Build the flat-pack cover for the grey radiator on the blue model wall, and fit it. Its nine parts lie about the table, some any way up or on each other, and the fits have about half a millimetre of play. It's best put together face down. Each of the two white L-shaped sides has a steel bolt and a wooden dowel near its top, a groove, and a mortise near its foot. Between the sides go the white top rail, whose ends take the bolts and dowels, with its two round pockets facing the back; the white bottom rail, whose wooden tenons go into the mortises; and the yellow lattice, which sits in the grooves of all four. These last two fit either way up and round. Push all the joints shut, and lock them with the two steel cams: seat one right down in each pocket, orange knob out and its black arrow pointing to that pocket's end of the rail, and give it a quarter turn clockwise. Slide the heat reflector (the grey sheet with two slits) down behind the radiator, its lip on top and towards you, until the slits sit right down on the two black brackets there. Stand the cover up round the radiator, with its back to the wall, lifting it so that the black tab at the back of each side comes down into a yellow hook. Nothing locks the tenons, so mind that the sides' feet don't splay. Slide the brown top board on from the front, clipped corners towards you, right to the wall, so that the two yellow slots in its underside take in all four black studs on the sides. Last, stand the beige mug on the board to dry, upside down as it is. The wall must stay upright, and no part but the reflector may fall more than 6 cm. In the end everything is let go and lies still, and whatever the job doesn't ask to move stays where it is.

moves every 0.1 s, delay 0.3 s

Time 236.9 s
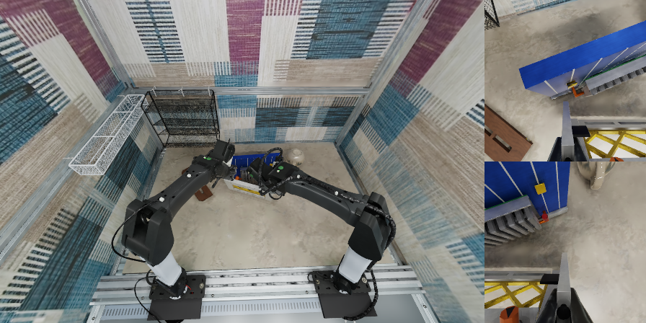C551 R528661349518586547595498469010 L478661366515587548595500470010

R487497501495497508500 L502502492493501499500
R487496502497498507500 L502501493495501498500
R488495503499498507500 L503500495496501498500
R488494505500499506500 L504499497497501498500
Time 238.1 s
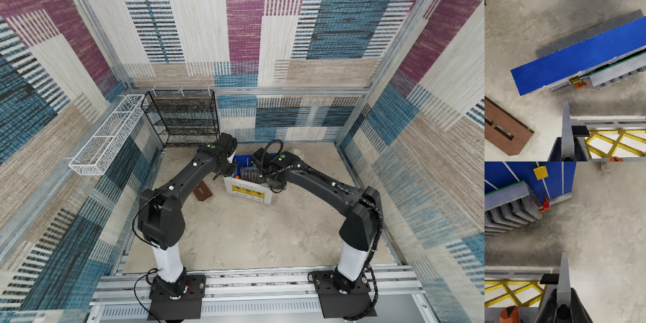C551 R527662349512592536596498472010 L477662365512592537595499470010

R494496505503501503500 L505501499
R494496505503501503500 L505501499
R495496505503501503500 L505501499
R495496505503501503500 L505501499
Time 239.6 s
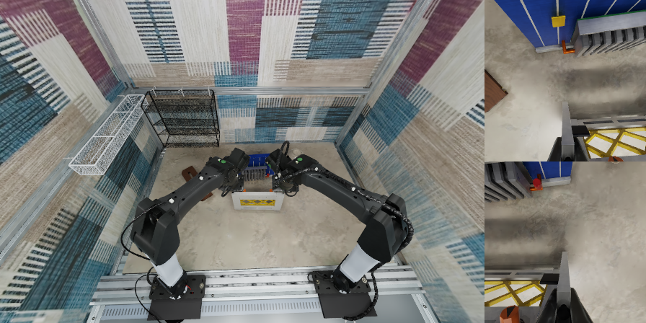C551 R537664344504595530600497497010 L484666346507595530600495495010

R489498501504494507500 L501495490503494500500
R488500502504496506500 L500497494504496500500
R488500501504497507500 L499497496504497500500
R488499502504498506500 L500497499505498500500
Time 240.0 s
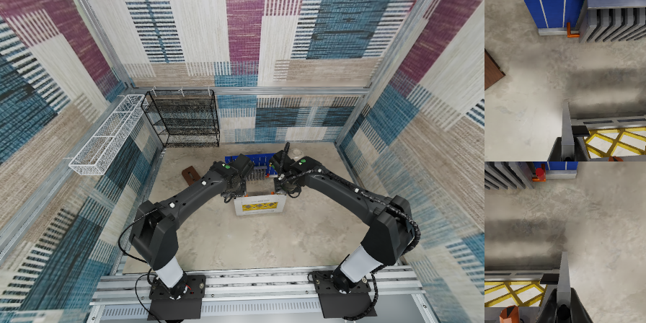C551 R538666343502596529600497504010 L485668341504596528600495503010

R489501501504498506500 L501499499504499499500
R489503501504499506500 L501501500504499499500
R489505501503499506500 L501504500504499500500
R489504501503499505500 L501503500504499500500
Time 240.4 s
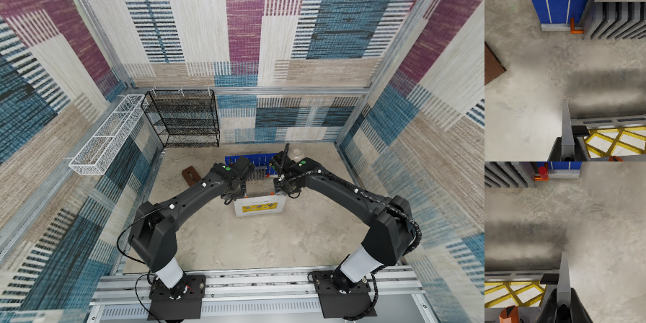C551 R537667343500596529600498506010 L485668339503596528600495505010

R489503501503499505500 L501503501503499500500
R489503501502499505500 L501503501503499501500
R489503500502499505500 L501503501503500501500
R489502500502499505500 L501503501503500501500
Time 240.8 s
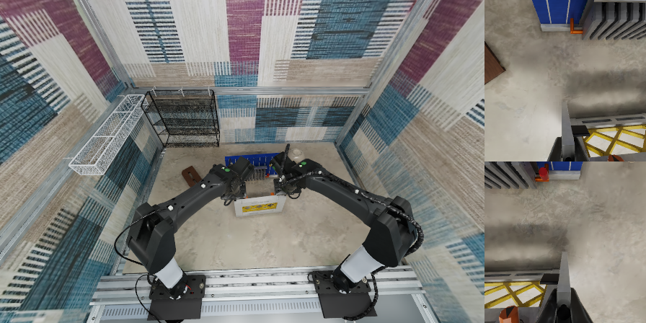C551 R537667344500595530600498506010 L485668339504596529600494505010

R489502500502499505500 L501503501503500501500
R489502500502499505500 L501503501503499501500
R489502500502499505500 L501503501503499501500
R495502500501499502490 L501502500501500500490
R501502499500500500490 L501502499500501500490
R501502499 L501502499
L501501499
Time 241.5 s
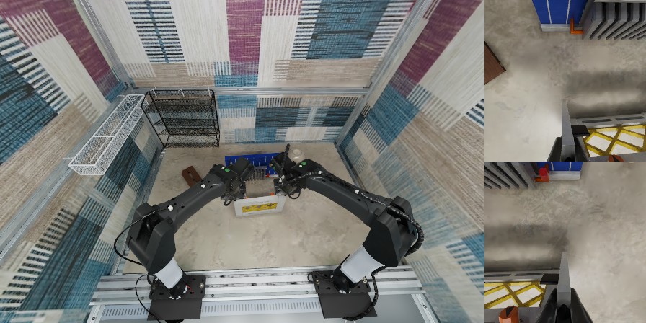C551 R537667344500595530600498506010 L485668339504596529600494505010

L501501499
L501501499
R500502499 L501502499
L501501499
R500502499500500500518 L501501499500501500517
R500502499500500500518 L501501499500501500517
R501502499500500500514 L500502499500501501514
R507503494498500497500 L490502502500498504500
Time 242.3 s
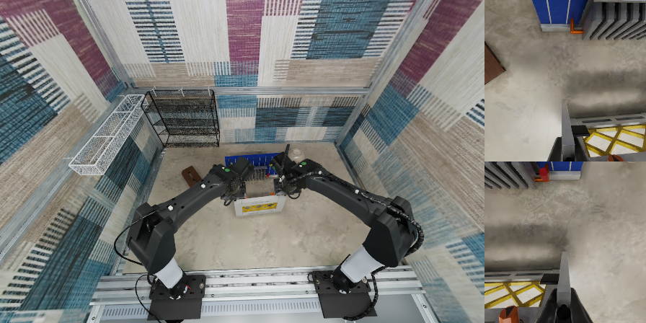C551 R537667344499595530600499506011 L485668339504596529600494505011

R507503494497500497500 L490502502500498504500
R507503494497500497500 L490502502500498504500
R506497491497500497500 L490494499500498504500
R505490489497500497500 L490487496500498504500
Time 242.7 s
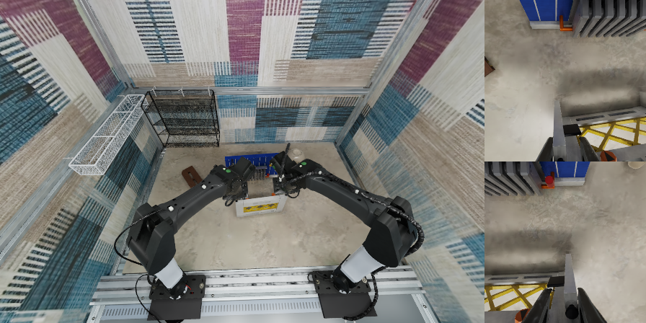C551 R536667345496595532600502506027 L488668339508595529599490503026

R505483487498500497500 L490478493500498504500
R505475484498499497500 L489468491500498504500
R500471484495498501500 L482467489503497506500
R495469485492497506500 L474470488507495507500
R488478487487495512500 L466479487509493509500
R483490486482494517500 L459489488511491511500
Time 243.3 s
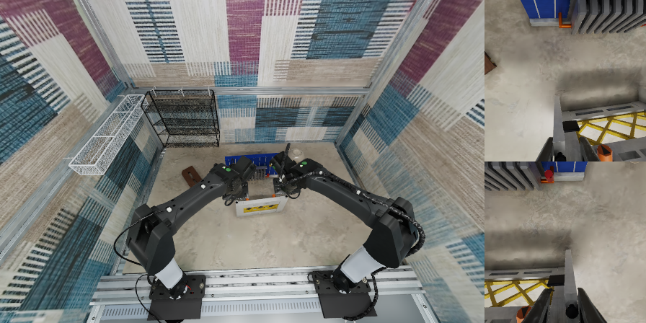C551 R536665343497595530600501506027 L488665337508596527600491502026

R480500485478492519500 L463498494508491512500
R478507485477491519500 L470501501505491512500
R482508486481492513500 L478500506504492510500
R487507484486493508500 L480500506503493509500
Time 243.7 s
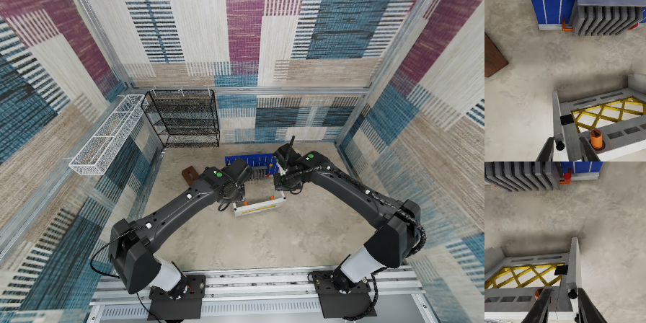C551 R532658342483596523599515507027 L484658331509594534599490502026

R490504483489493504500 L480501505503494509500
R494505484491494502500 L480501505502494509500
R497505487492495500500 L482501504502495509500
R498505488492496499500 L484501502501496508500
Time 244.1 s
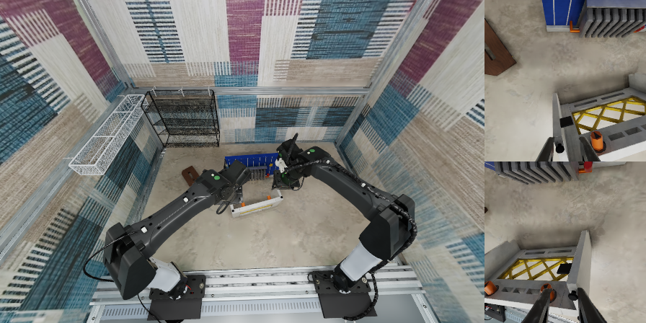C551 R528659342469594512595530508027 L482658331506593536600492504026

R499505489493497499500 L488502500500497506500
R500505490494497498500 L492502500500498504500
R501505491495498498500 L496502500
R500505494497499499500 L498502500
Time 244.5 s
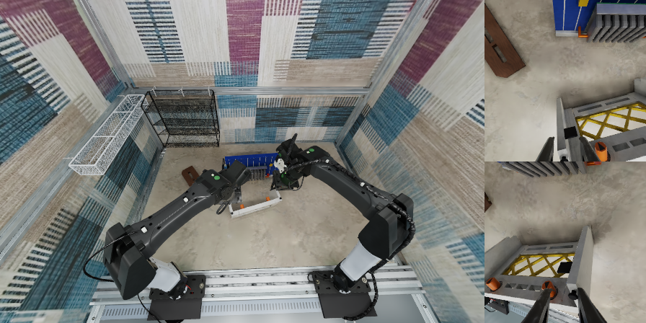C551 R527659341468594509594531509027 L480658332501592538600496507026

R500505496
R500505496
R500505497
R500505497
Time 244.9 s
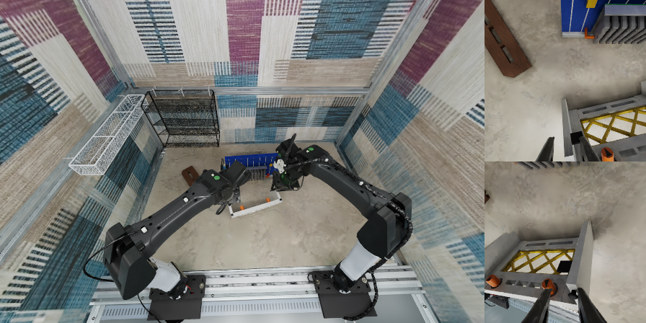C551 R527659340468595506594531510027 L478658332498592539600499508026

R500505497
R500505497 L500501499502496501509
R500505497 L500500498505491501509
R500505497 L500499497508488502512
R500505497 L501498497509486502507
R500505497 L502497496511486502500
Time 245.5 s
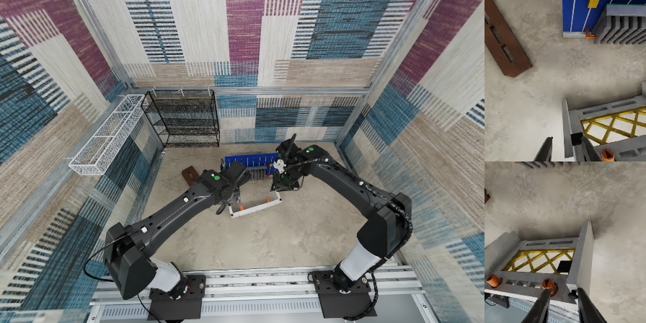C551 R527659340468595506594531510027 L477658332496592540599500512034

R500505497 L501497496512486502500
R500505497 L501500493511490502500
R500505497 L501500493511493502500
R500505497 L502499493511496501500
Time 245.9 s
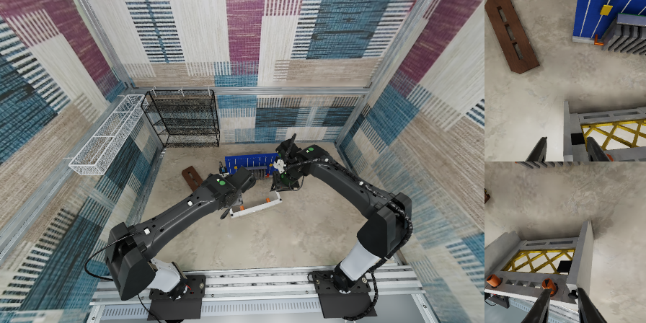C551 R527659340468595506594531510027 L478659330488588545597501524041

R500505497 L504496493512497500500
R500505497 L505493493512498499500
R500505497 L506492493513499498500
R500505497 L505492493513499498500
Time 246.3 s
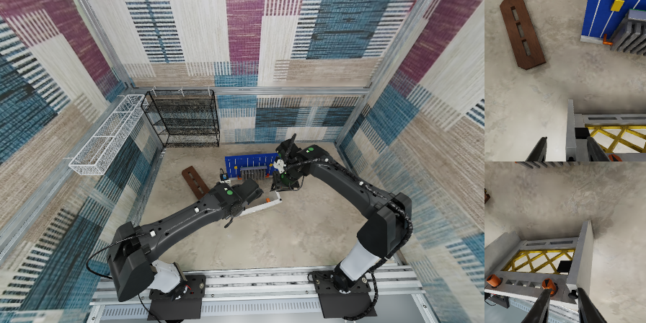C551 R527659340468595506594531510027 L478662326481585550596505528041

R500505497 L505493493512499498500
R500505497 L504494495512499498500
R500505497 L504496498511499498500
R500505497 L501497502509498498500
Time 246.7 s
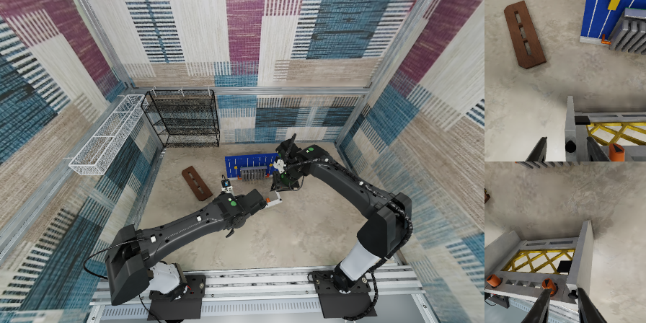C551 R527659340468595506594531510027 L479663323480581555596504528041

R500505497 L501497505507499498500
R500505497 L500497506504499498500
R500505497 L500499506503500498500
R500505497 L500501506
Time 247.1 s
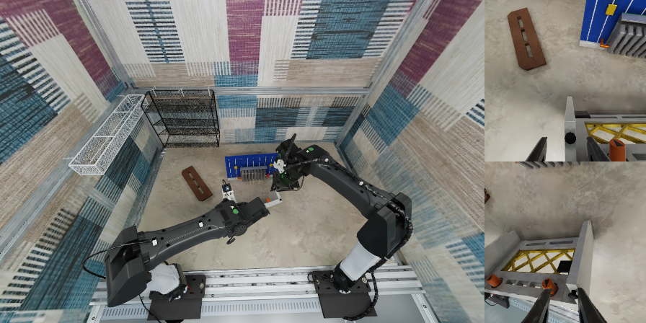C551 R527659339468595506594531510027 L480665322479576561595503530041

R500505497 L500501505
R500505497 L500499503
R500505497 L501498502
R500505497 L501498501
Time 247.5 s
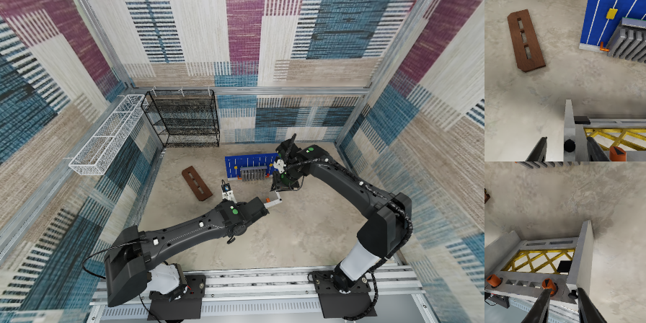C551 R527659339468595506594531510027 L479665324479575562595501531041

R500505497 L501498500
R500505497 L501498500
R500505497 L501497500
R500505497 L501498500
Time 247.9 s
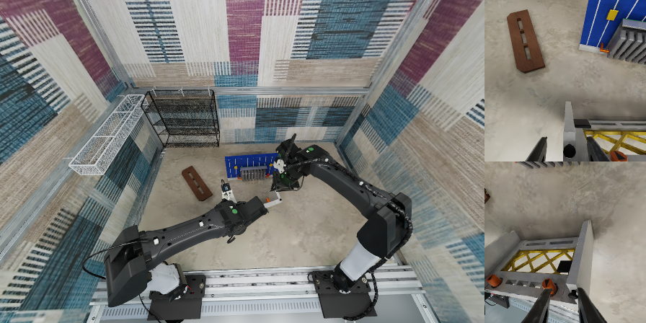C551 R527659339468595506594531510027 L479666324479575563595500531041

R500505497 L500498500
R500505497 L500498500
R500505497 L500498500
R500505497
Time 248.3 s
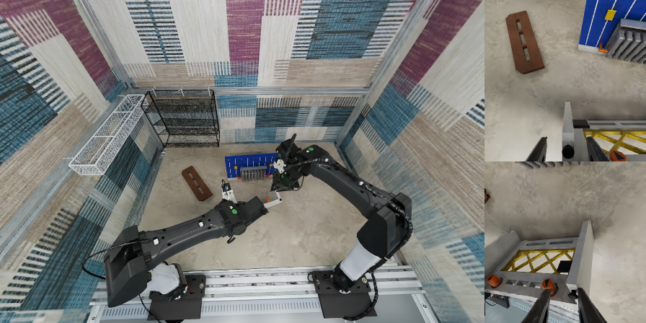C551 R527659339468595506594531510027 L480665324480575563596501530041

R500505497
R500505497
R500505497 L501500501501500500494
R500505497 L501502501501500499494
R500505497 L501502501501500499488
R500505497 L501501501500500500488
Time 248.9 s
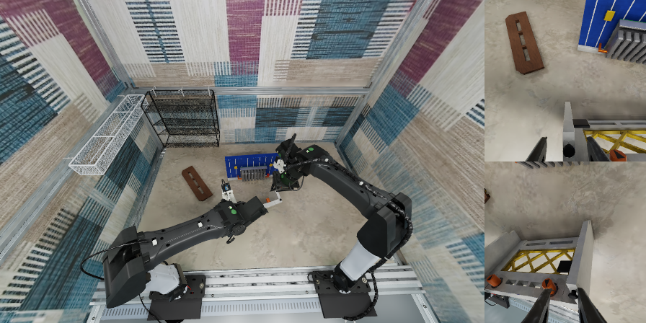C551 R527659339468595506594531510027 L479665324480575563596501529039

R500505497 L500500501500500500489
R500505497 L500500501500500500495
R500505497 L500500501500500500488
R500505497 L500500501500500500488
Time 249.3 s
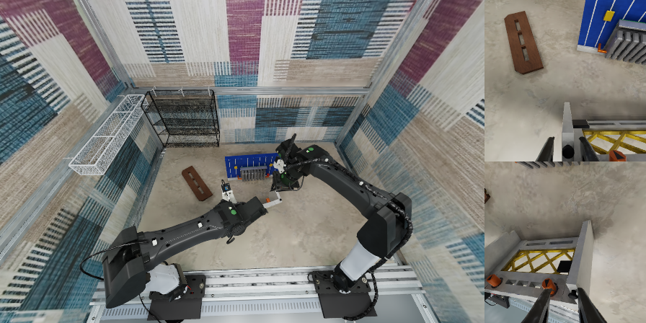C551 R527659339468595506594531510027 L480666324481575564596500529025

R500505497 L500500501500500500490
R500505497 L501500500500500500493
R500505497 L500500500500500500494
R500505497 L500500500500500500495
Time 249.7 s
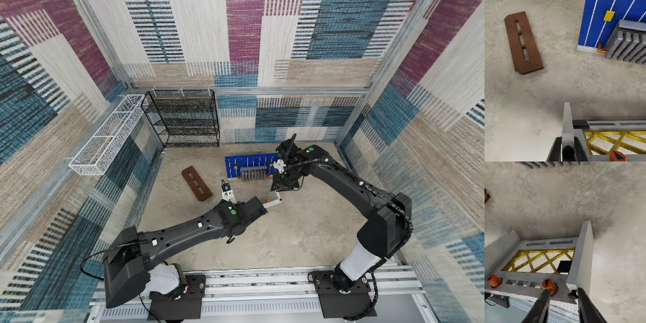C551 R527659339468595505594531510027 L480665324481575564596500529011

R500505497 L500500500500500500495
R500505497 L500500500500500500504
R500505497
R500505497
R501505498
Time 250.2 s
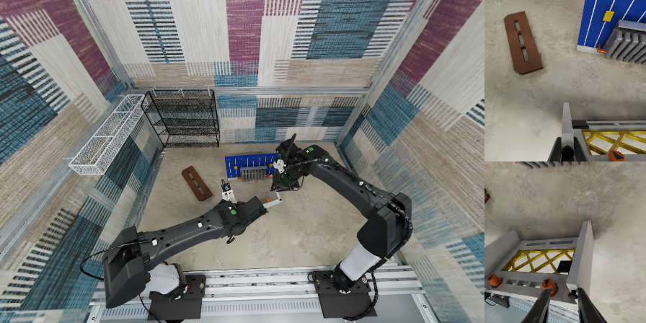C551 R527659339468595505594532510027 L480665324481575564596500529010

R500505497
R500505497
R501505497
R500505497
R502502498
R503499500
R505497499
R506494498
R506490498
R506486498
R505482498
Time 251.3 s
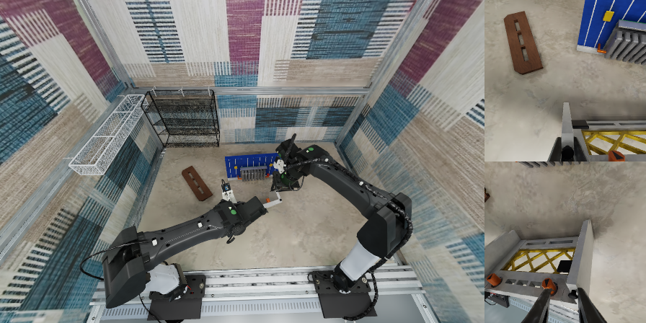C551 R527659339468595505594531510027 L480665324481575564596500529010

R504478497
R503479500503501501500
R502481502504501502500
R499486501507497501500
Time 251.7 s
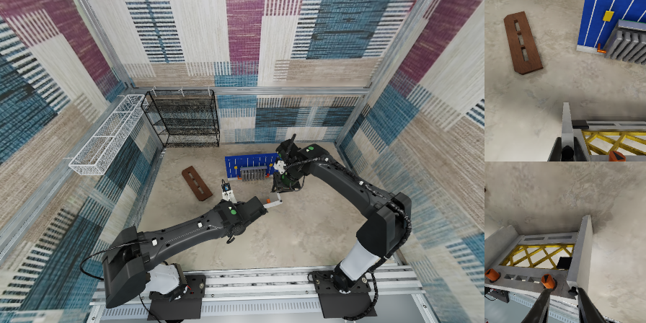C551 R528658337469595501595530510027 L480665324481575564596500529010

R499491499509493499500
R498494497510490499500
R497496497511489498500
R498495499512489499500
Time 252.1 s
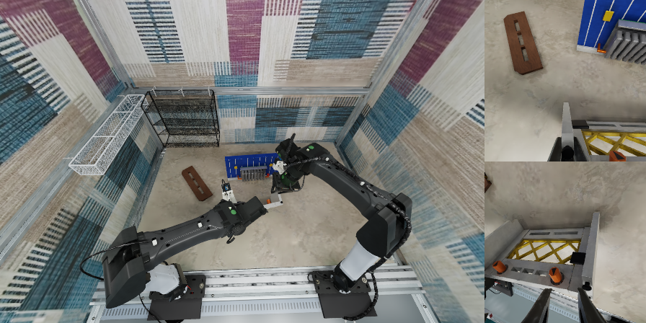C551 R526657335467594499594533512027 L480665324481575564596500529010

R497493500514488499500
R499494502514490500500
R500494505514491500500
R504491509513495499500
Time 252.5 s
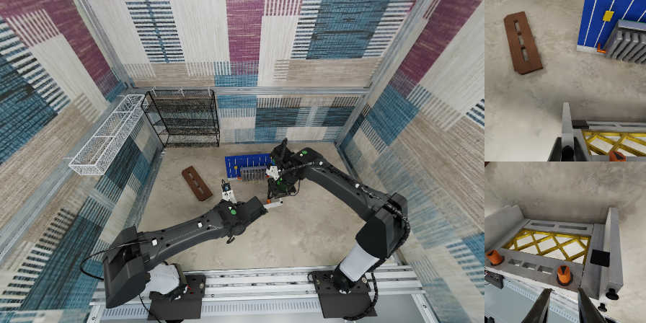C551 R522660330468595495591532525027 L480665324481575564596500529010

R505491513512498499500
R507493514511501499500
R508494514510502499500
R508496514509503498500
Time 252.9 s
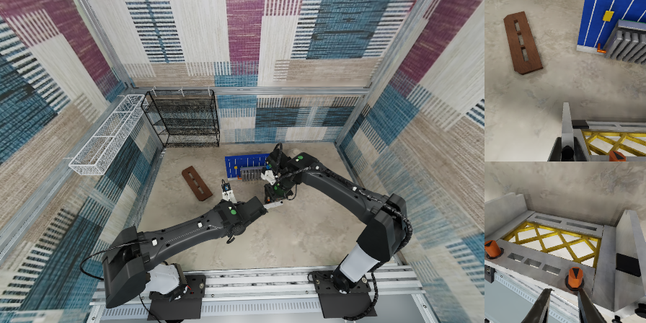C551 R519662328468594495588532536027 L480665324481575564596500529010

R507496515510503499500
R507497515509503499500
R508496514509503498500
R508496514508503498500
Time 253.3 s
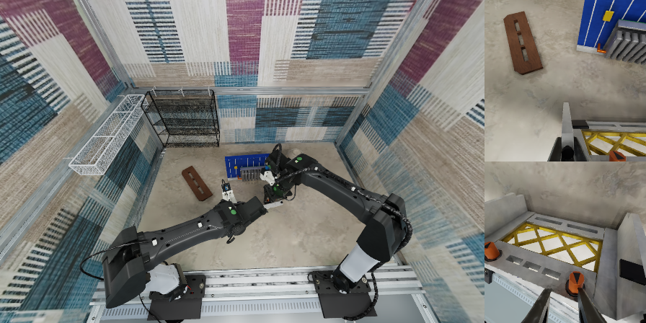C551 R519663328467594495587532537027 L480665324481575564596500529010

R508496514508503498500
R508496514508503498500
R508496514508503498500
R508496512508503498500
R507496510506502498500
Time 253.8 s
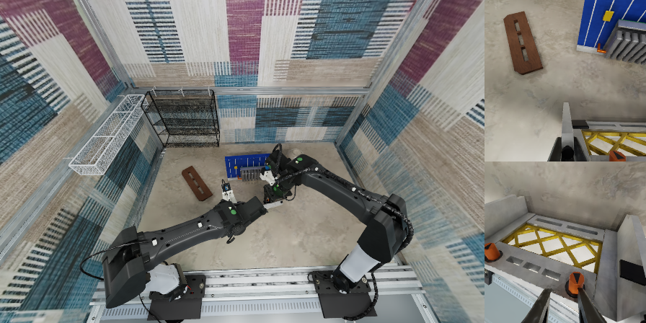C551 R519663329467594497587532538027 L480665324481575564596500529010

R505494507504501499500
R503492504503501500500
R501492502
R500494500
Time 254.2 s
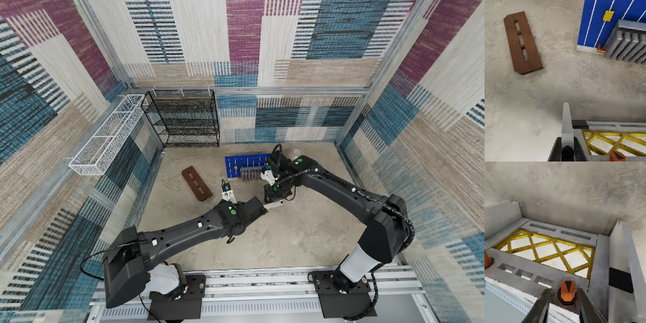C551 R520664331469595501588528538027 L480665324481575564596500529010

R499496500
R499498500
R499498500
hold
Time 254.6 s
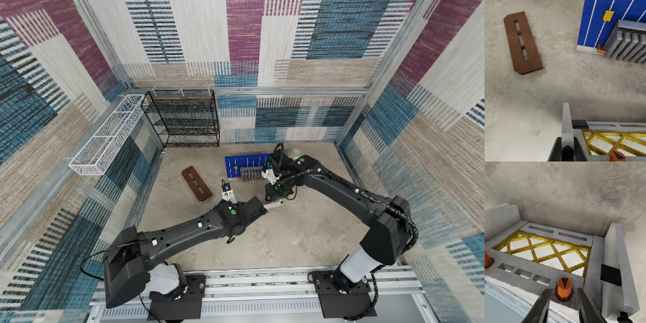C551 R521663331469595504588527538027 L480665324481575564596500529010

hold
R500501498
R500501498
hold
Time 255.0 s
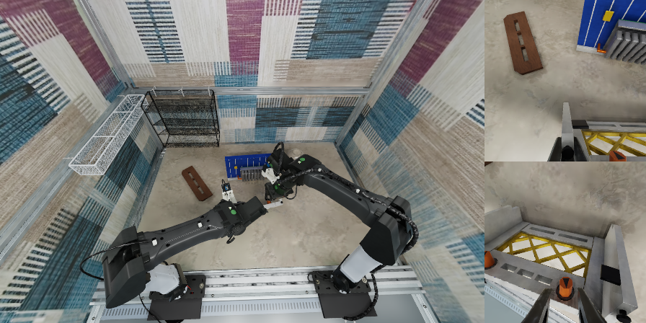C551 R520662332469595505588527539027 L480665324481575564596500529010

hold
hold
hold
R500503499499501501500
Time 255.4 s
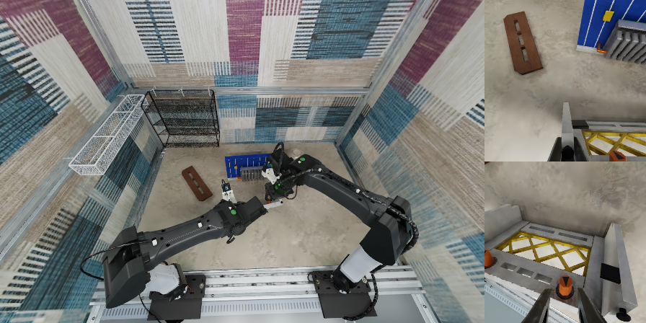C551 R521662331469595504588527538027 L480665324481575564596500529010

R502506499499503502500
R502508499498504503495
R502510498498505503495
R500509498499504503500
R499507499500503503500
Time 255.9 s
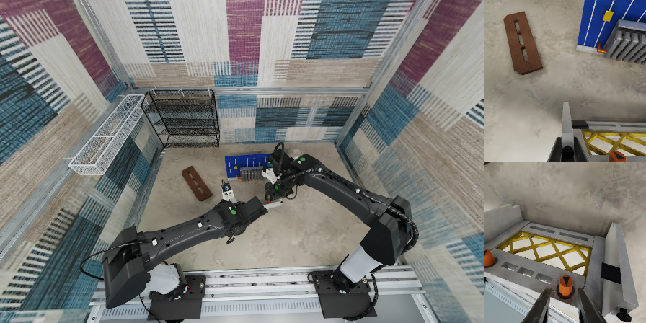C551 R521663331468595504588528537025 L480665324481575564596500529010

R497506499
R496506499
R496507499
R497508498
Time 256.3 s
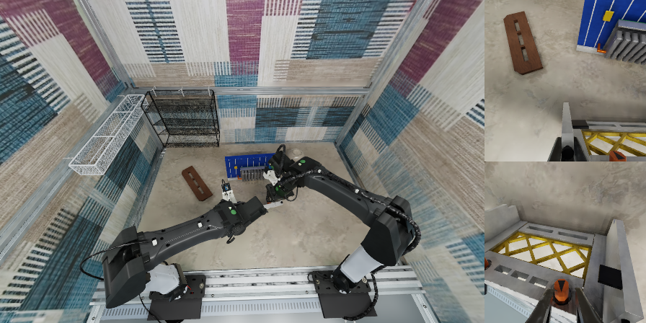C551 R521665331467594503589530534022 L480665324481575564596500529010

R498507498
R499506498
R499504498
R499504498
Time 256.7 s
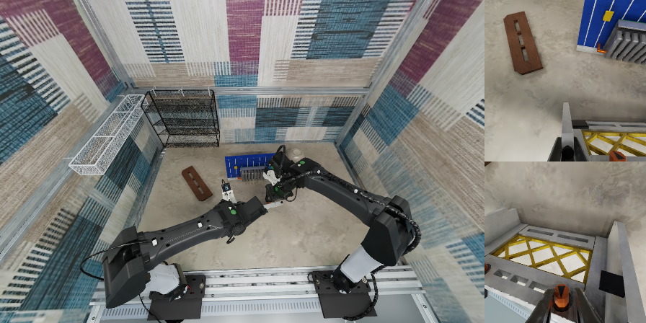C551 R521666331466594504589531533022 L480665324481575564596500529010

R499503498500499500495
R499500499501499501495
R500500499501499500492
R501500499501499499492
